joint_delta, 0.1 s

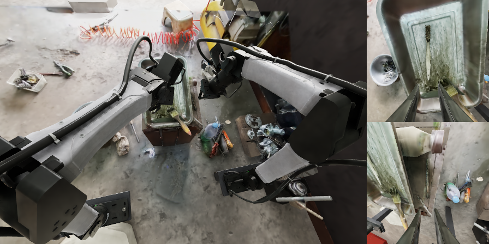R joints 13 108 83 -56 -14 13, 370 -166 92, 10 27 -96, 4 -96 -27, 23. L joints -41 114 92 -45 -15 -23, 386 19 117, 47 -5 -88, -23 -97 -7, 34. Camera 98 27 598, 32 -16 -94, -19 -98 10

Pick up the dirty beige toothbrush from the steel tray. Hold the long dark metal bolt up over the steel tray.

R511512456563503505499 L511529488546506511499
